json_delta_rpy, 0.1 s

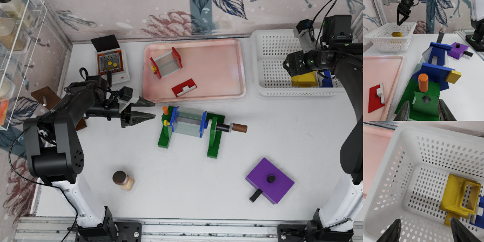R 513 -287 160, 52 24 -82, 31 -95 -7, 65. L 352 171 156, 3 -97 -24, -100 -3 0, 35. Camera -11 7 905, 40 8 -91, 2 -100 -8

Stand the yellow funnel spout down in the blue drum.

{"right": {"position": {"x": 5.4, "y": -5.6, "z": -3.5}, "rotation": {"roll": -0.1, "pitch": 0.3, "yaw": -1.6}, "grip": 0.70}}
